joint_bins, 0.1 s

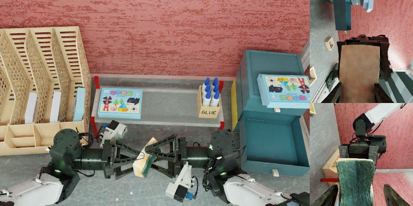R joints 22 99 46 54 -68 -88, 307 -12 222, 0 100 -1, 2 1 100, 71. L joints -22 97 44 51 68 -90, 298 17 215, 0 -100 -2, 4 -2 100, 48. Camera -22 -14 925, 58 -1 -82, 2 -100 2

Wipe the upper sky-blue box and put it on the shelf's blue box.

126 127 126 128 125 128 197 128 128 128 128 128 128 16
